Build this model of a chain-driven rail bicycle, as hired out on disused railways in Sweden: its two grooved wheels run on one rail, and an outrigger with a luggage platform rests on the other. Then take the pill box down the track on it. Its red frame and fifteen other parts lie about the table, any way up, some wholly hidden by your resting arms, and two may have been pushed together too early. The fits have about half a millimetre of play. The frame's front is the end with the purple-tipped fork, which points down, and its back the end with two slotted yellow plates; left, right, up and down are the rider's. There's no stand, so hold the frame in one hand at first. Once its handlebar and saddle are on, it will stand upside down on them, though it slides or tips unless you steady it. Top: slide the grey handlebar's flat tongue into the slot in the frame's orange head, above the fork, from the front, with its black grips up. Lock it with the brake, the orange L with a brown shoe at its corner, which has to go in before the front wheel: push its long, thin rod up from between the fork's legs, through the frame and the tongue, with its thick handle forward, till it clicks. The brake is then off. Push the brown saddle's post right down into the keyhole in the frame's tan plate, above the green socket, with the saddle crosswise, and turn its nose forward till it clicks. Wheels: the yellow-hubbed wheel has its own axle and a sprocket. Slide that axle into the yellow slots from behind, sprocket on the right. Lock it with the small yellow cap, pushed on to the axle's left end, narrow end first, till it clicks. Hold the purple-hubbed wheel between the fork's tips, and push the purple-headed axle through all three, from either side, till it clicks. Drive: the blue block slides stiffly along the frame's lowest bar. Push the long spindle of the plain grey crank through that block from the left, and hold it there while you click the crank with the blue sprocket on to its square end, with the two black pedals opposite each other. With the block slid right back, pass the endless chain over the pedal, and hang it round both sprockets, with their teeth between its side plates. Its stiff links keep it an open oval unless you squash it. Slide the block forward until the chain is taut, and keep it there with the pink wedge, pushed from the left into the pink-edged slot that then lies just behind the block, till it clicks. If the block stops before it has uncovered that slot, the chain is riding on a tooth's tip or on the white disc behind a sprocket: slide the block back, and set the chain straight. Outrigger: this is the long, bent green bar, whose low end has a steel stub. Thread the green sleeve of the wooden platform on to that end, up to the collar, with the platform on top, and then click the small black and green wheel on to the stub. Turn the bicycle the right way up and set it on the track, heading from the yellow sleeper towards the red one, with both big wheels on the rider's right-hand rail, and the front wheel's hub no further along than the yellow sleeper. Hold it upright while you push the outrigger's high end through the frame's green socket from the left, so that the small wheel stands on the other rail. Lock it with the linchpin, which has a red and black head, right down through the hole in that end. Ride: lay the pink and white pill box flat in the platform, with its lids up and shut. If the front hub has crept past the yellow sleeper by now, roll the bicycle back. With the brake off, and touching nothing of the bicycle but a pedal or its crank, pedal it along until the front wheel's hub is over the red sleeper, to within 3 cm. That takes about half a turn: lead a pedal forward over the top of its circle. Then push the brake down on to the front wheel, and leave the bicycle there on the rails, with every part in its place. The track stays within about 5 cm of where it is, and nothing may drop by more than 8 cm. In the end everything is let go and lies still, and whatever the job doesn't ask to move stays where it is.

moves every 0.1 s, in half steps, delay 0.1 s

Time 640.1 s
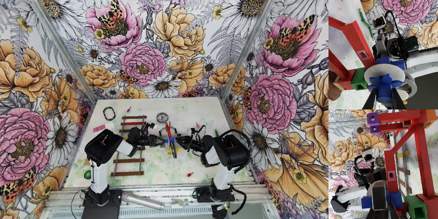C550 R524691347407506536503600491014 L509691342600505497504405470020

R502498485496506501490 L505498488498512501490
R503498487 L504498493498510501490
R502498491 L503498495498508501490
R500498494 L501498496500506500490
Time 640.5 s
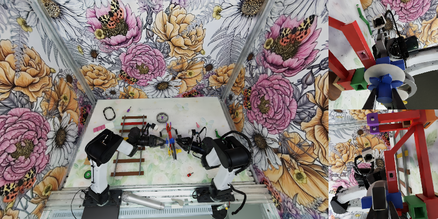C550 R525691345408506539503599490014 L510691341600505494503404471020

R500498494 L501498498
R500498494 L501498498498506501490
R500498494 L503498495498506501490
R498498494
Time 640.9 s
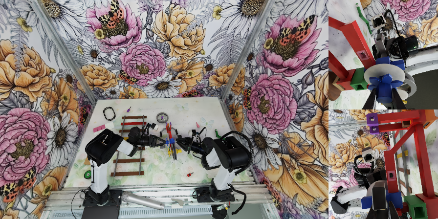C550 R525691345408507539503599490014 L510691341600505493503404471020

R497498497
hold
hold
hold
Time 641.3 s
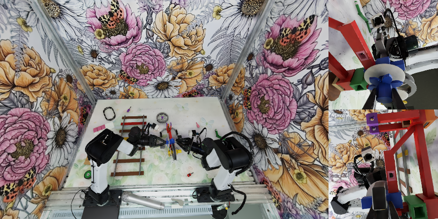C550 R525691345408507540502599489014 L510691340599505491502404471020

hold
L498500501501500502532
L498500501501502502532
L498500501501500502525
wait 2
